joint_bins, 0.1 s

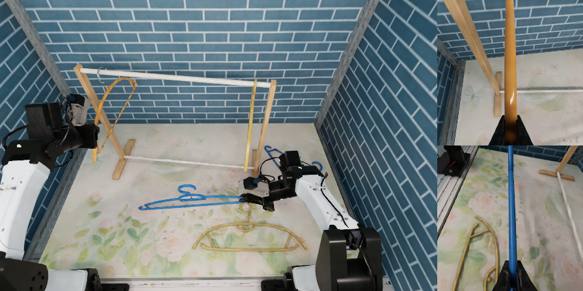R joints 3 79 55 -56 -57 -88, 240 -154 181, 6 84 -54, 99 3 16, 7. L joints 4 78 87 -44 9 6, 394 306 341, 82 -11 -56, -13 -99 1, 11. Camera -135 -65 881, 65 -1 -76, -1 -100 1

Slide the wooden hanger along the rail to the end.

128 128 128 128 128 128 0 128 128 128 127 128 128 0
